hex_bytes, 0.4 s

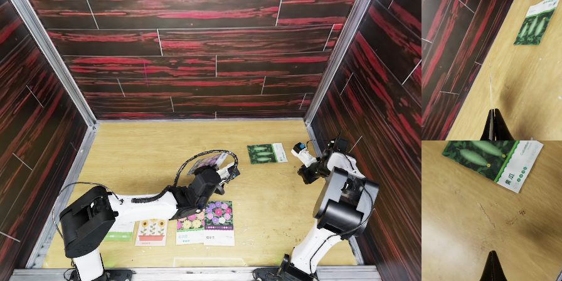R 356 804 485, -27 87 40, 84 2 54, 0. L 9 710 456, 29 35 89, 49 74 -45, 4. Camera 883, -1 77 63, 100 1 0

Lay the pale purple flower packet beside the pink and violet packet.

8057DA8057F87E57FFFF27997917CF7DE73A719FFF
